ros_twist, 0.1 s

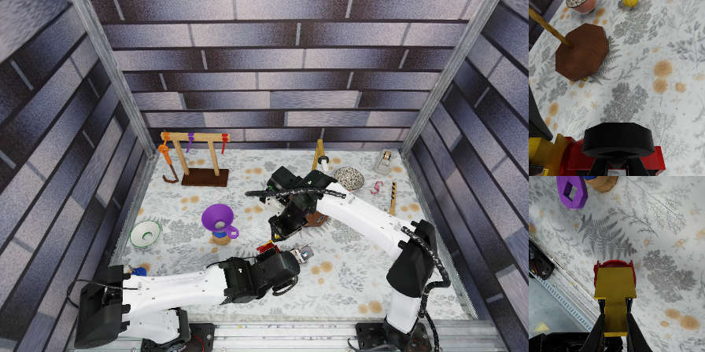R 229 23 178, -10 35 -93, 61 -72 -34, 20. L 174 -3 150, 60 -44 -67, -78 -49 -38, 16. Camera -120 59 893, 63 0 -78, 0 -100 0

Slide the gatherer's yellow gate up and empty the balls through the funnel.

right_twist: {linear: {x: -0.013, y: -0.001, z: -0.010}, angular: {x: 0.00, y: 0.06, z: 0.02}}
right_gripper: {position: 0.049}
left_twist: {linear: {x: 0.000, y: 0.000, z: 0.000}, angular: {x: 0.00, y: 0.00, z: 0.00}}
left_gripper: {position: 0.000}
